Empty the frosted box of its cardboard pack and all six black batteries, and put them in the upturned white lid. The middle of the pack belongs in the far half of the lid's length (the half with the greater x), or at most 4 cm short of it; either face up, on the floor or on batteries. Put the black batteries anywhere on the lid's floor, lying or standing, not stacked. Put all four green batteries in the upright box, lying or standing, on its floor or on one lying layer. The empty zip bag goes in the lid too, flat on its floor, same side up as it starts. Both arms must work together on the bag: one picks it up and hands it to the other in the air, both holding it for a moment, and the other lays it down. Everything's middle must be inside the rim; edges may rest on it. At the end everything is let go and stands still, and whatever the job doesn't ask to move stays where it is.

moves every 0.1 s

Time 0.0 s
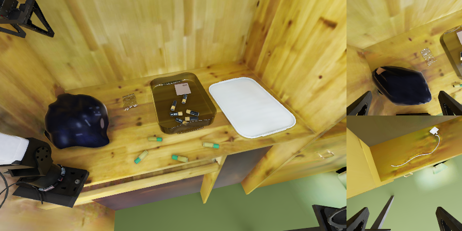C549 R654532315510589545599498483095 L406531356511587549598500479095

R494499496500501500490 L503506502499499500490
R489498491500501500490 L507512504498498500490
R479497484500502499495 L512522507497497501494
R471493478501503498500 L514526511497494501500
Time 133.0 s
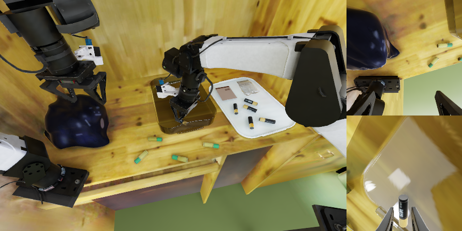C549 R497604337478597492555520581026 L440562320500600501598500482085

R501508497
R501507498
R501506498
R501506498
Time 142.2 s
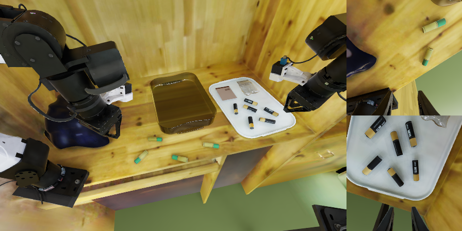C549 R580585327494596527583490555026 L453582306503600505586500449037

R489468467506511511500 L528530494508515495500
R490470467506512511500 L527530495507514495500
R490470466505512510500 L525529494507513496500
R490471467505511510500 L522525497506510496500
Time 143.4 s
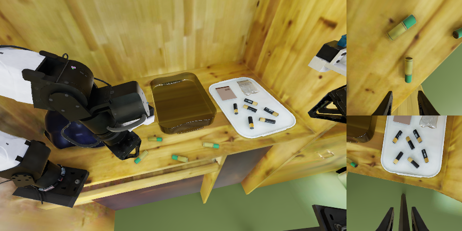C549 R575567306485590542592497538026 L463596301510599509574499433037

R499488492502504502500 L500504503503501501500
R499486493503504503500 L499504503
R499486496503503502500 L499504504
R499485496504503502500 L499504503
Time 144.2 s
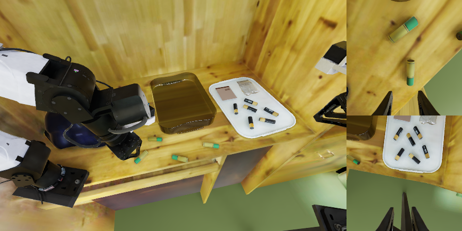C549 R575565302486590542593497536026 L463597302509599512574501432037

R499487502503502503500
R498487503504502503500
R498488503504502503500
R498490502503501502500
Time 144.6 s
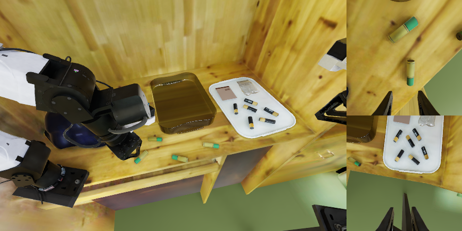C549 R575563303486589544594498534026 L463597302509599512574501432037

R499493502
R499497501
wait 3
L503499498
L506498497
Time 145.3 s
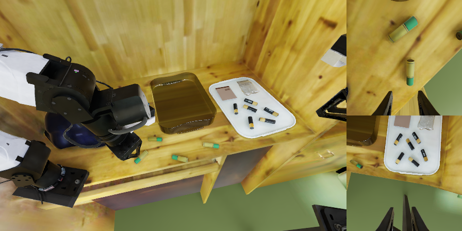C549 R575562303485588545594498534026 L463598301509599512573501432037

L508499497
L510498499
L511501501
L510505502500498497500
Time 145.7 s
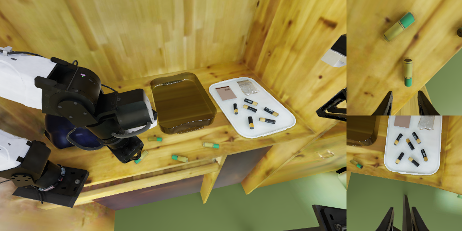C549 R575562303485588545594498534026 L464599300507599511572503431037

L510509503500498497500
L508512503500498497500
L505515503
L503515503
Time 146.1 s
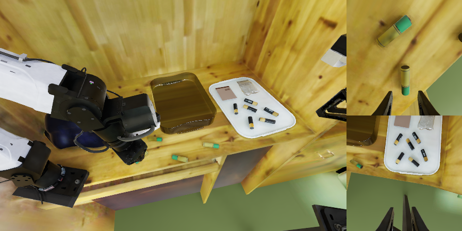C549 R575562303485588545594498534026 L465603301508599512572502431037

L504511502
L504509502
L504508502
L503508502
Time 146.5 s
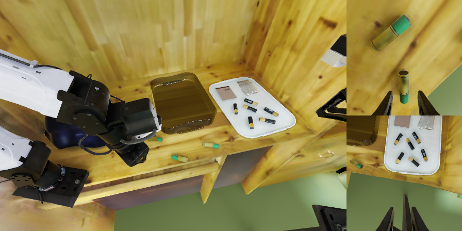C549 R575562303485588545594498534026 L466606301509599512572502431037

L502508502
L502508502
L501507502
L501506502
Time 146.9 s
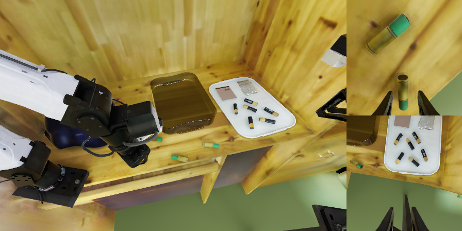C549 R575562303485588545594498534026 L467608301509599512572501431037

L501504502
L501502502
L500502502
L499502502
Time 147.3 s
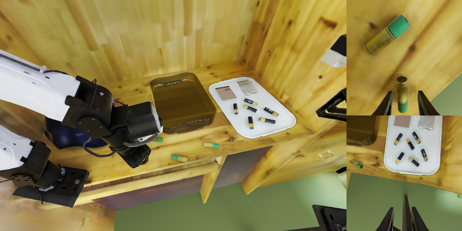C549 R575562303485588545594498534026 L467608301510599512572501431037

L499502502
L499501502
L499501501
hold
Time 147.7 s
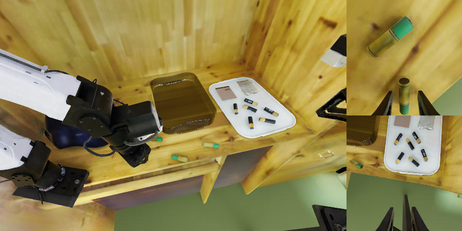C549 R575562303485588545594498534026 L467608302510599512573501432037

hold
hold
L500500499499500500470
L500500499500500500470
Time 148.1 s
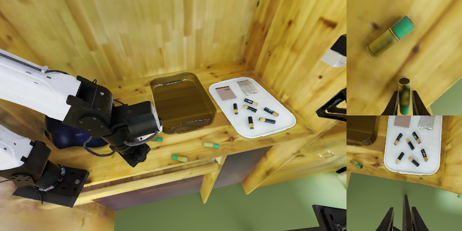C549 R575562303485588545594498534026 L467608302510599512573501432017

L500500499500500500486
L500500499500500500494
L500500499500500500494
L500500500500500500494
L500500500
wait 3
L500493500
L501485500
L502473501
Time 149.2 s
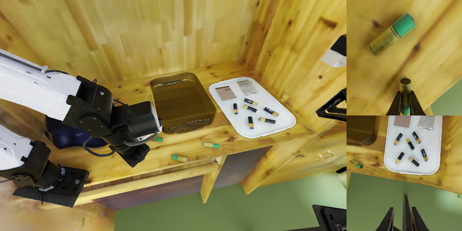C549 R575562303485588545594498534026 L466609302509599511573501432014

L505460503
L510451508501498497490
L510449512500497498490
L510455518500496500490
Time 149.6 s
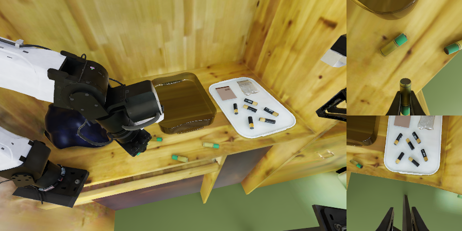C549 R575562303485588545594498534026 L470597303511599512574500433014

L510460522500496501490
L512469526500497502490
L514477529499497503490
L516484532499497503490
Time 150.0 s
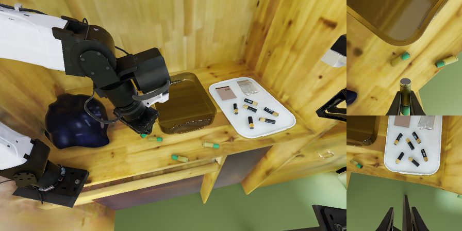C549 R575562303485588545594498534026 L475587312511599513578500438014

L519486533499497502490
L521490534500497501490
L523492534500497500490
L522497534500497500490
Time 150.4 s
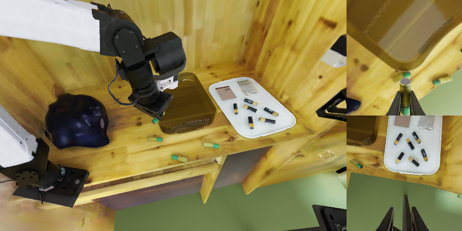C549 R575562303485588545594498534026 L482585323509599513581501442014

L523500535500497500490
L523505534500497500490
L522509533500497499490
L520517529500497499490
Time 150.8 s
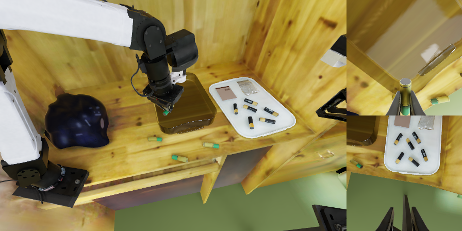C549 R575562303485588545594498534026 L490589335506599513584501446014

L518522525
L514515518
L513514514502499497490
L513512513502499496490
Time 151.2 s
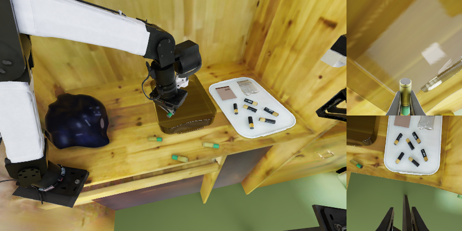C549 R575562303485588545594498534026 L492597339504599511585502448014

L512513512502498496490
L508517510
L506516507
L504514505
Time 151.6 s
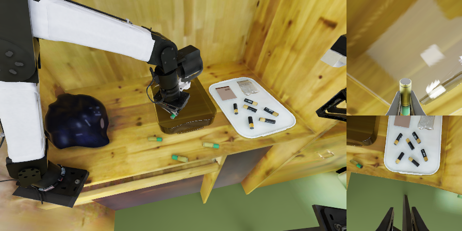C549 R575562303485588545594498534026 L494601341507599513586501448014

L503511505
L502510505
L501510504
L501511504
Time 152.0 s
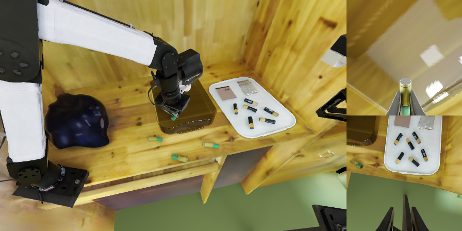C549 R575562303485588545594498534026 L495604341507599513586501448014

L501510503
L501509503
L500506503
L500505503
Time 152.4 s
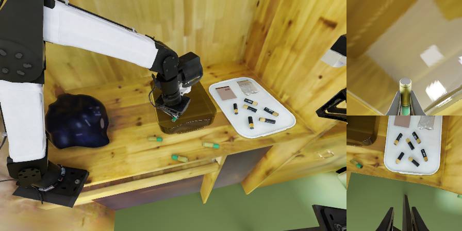C549 R575562303485588545594498534026 L495606341507599513586500448014

L500503503
L500503502
L499503502500499500515
L499503502500499501514
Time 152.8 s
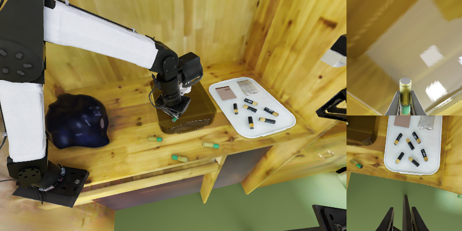C549 R575562303485588545594498534026 L495606341508599513586500448021

L499503502500499501512
L499502502
hold
L501498501
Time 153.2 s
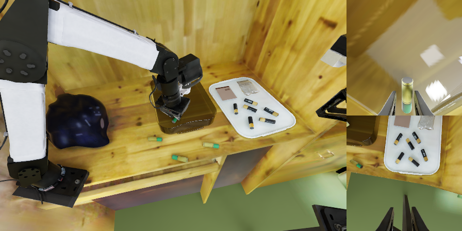C549 R575562303485588545594498534026 L495607342507599513586501449027

L501498501
L501498501
L501498501
L501498501
L501498501
L501498501
L501498501
L501498501
hold
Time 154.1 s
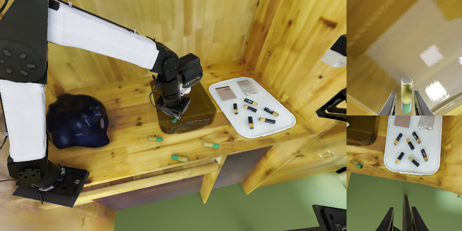C549 R575562303485588545594498534026 L495607342507599513586501449027

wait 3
L500493499
L500485499
L501473499500503499500
L500463498500506499500
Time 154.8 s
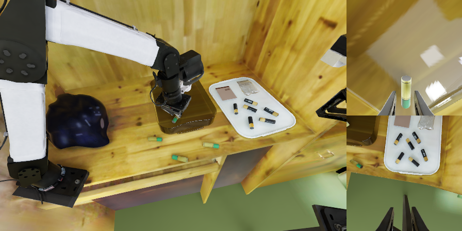C549 R575562303485588545594498534026 L496604342507599513586501449027

L501454496500512499500
L501446494500518499500
L506447488500523499500
L508452480499527499500
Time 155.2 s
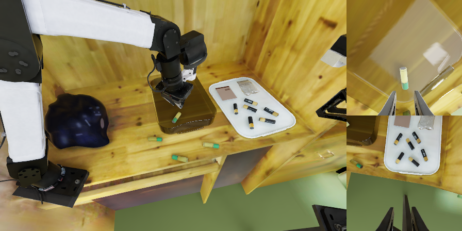C549 R575562303485588545594498534026 L498592343509599514578502438027

L511466472498528500510
L514476465498530500510
L517482464498530500505
L519486466498530499500
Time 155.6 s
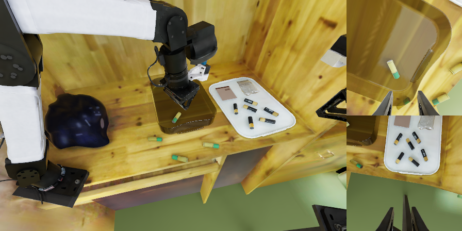C549 R575562303485588545594498534026 L502585335510599511559503419036

L520489469498529498500
L520496469498529499500
L520502468497529501500
L521505468497529501500
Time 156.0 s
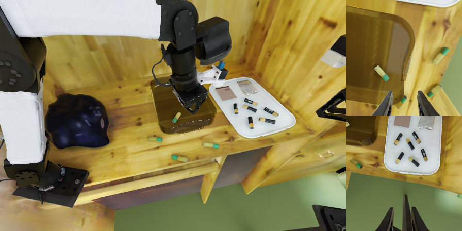C549 R575562303485588545594498534026 L509583326514599509536503407036

L522508468497529501500
L521508467497529501500
L522510467497529500500
L522513467497528500500
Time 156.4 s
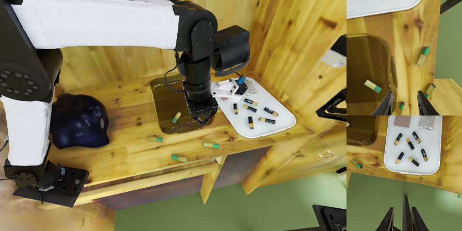C549 R575562303485588545594498534026 L515585318515599505510503401036

L516511475497521500500
L513514480497518500500
L511516484497516500500
L512517485497515499500
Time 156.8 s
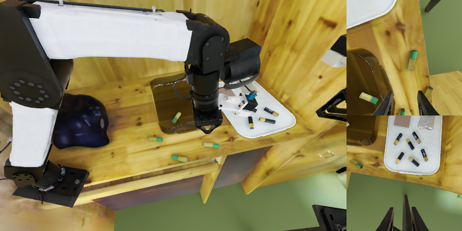C549 R575562303485588545594498534026 L518589313513599502494503400036

L512514487497513498500
L511512487497511498500
L510511489497509497500
L509512490497508498500
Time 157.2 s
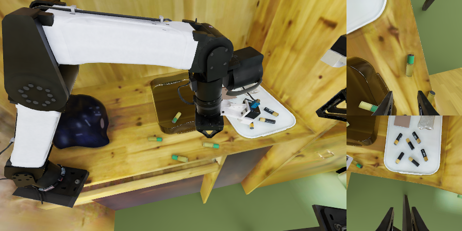C549 R575562303485588545594498534026 L520592312513599501487503401036

L508513490497508498500
L505514490496507499500
L504514490496507499500
L503516490496506500500
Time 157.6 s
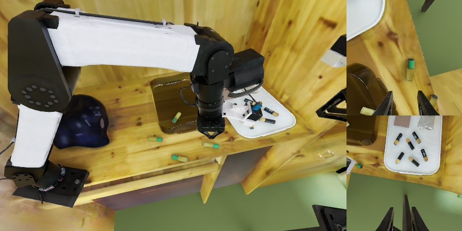C549 R575562303485588545594498534026 L521593312515599501483504402036

L501515490496505500500
L501513490496505501500
L500511490496504501500
L501509490496504500500
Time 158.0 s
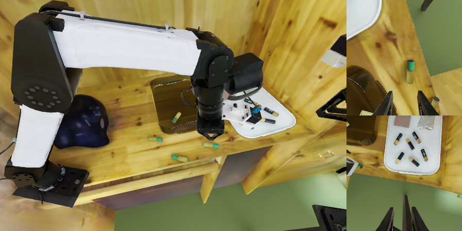C549 R575562303485588545594498534026 L521595312514599501481504402036

L501507491496503500500
L501507490496503500500
L500507492497503500500
L499506494498502500500
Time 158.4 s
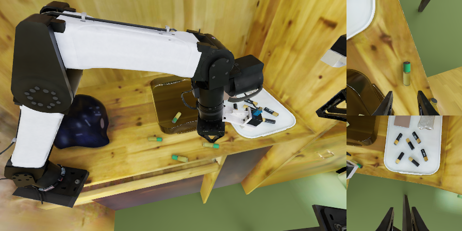C549 R575562303485588545594498534026 L522596310515599498479501402036

L499504497
hold
L501499501
hold
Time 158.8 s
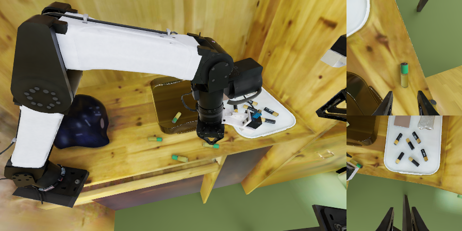C549 R575562303485588545594498534026 L522597309515599497478500402036

hold
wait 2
L499504501
L499508502500498500500
L500512501
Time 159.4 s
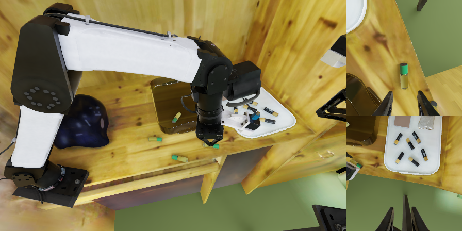C549 R575562303485588545594498534026 L521599309514599497478500402036

L503514502
L505514501
L505515502
L503513501
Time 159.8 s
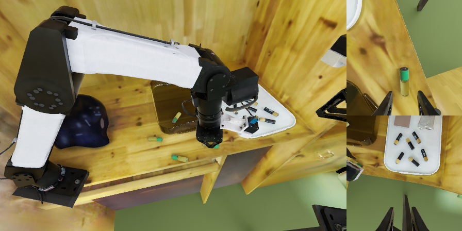C549 R575562303485588545594498534026 L522603309515599497478500402036

L503512501
L503510501
L503510501
L501510500
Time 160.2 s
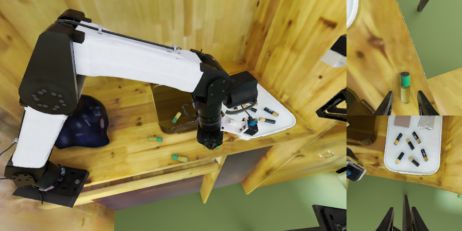C549 R575562303485588545594498534026 L522605309515599497478501402036

L501510500
L501509500
L501508500
L501506500
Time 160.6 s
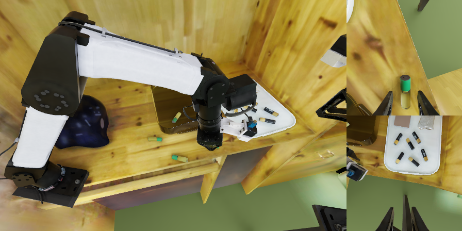C549 R575562303485588545594498534026 L522607309515599497478501402036

L500505500
L501504500
L500504500
L500503500
L500503500
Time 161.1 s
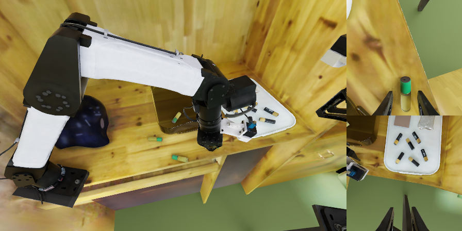C549 R575562303485588545594498534026 L522608309515599497479500402036

hold
hold
hold
hold
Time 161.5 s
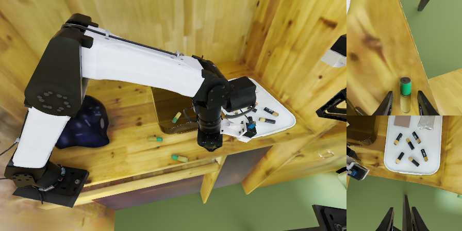C549 R575562303485588545594498534026 L522608309515599497480500402036

L500499500500501500471
L500499500500501500471
L500499500500501500486
L500499500500501500494
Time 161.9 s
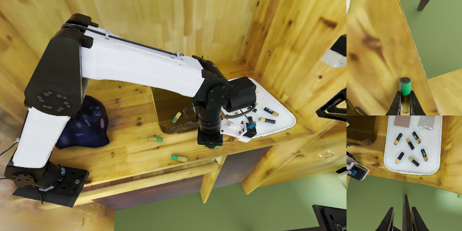C549 R575562303485588545594498534026 L522608309515599497480500402014

L500499500500501500494
L500499500500500500494
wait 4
L499492500
L498486501
L497474502
L497462504
L496452508501499498490
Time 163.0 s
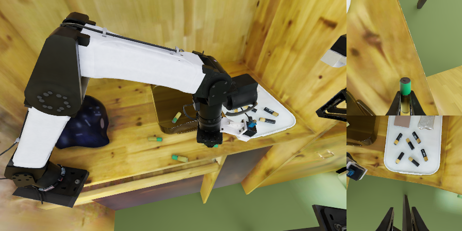C549 R575562303485588545594498534026 L521605309512599496480499402014

L494445511501498498490
L492442518501496497490
L489441526501495497490
L487448535501494497490
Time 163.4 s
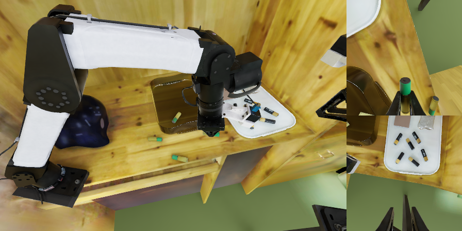C549 R575562303485588545594498534026 L521594314513599497483499401014

L486456539501495498490
L485466540501495498490
L486474540501495499490
L486485540500496500490
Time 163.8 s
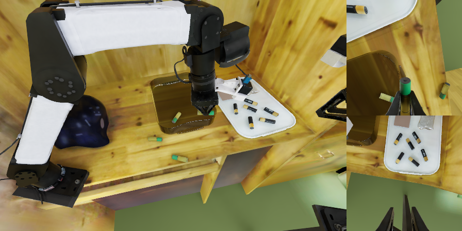C549 R575562303485588545594498534026 L518585327515599499490501401014

L488492541500496500490
L489507539499496501490
L489517536498496502490
L492527526498497501490
